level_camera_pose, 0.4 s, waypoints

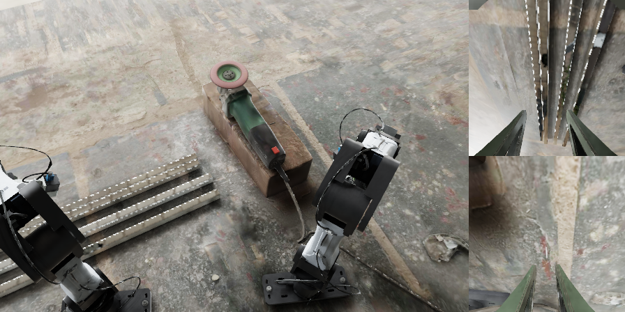R 309 922 511, 0 100 0, 95 0 32, 30. L -491 823 424, -9 99 6, 47 9 -88, 60. Camera 963, 0 81 58, 100 0 0
R577730378500600500595500532030 L377706356491599506547509412060

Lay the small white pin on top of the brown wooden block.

R577739377500600499594501535030 L377706356491599506547510412061
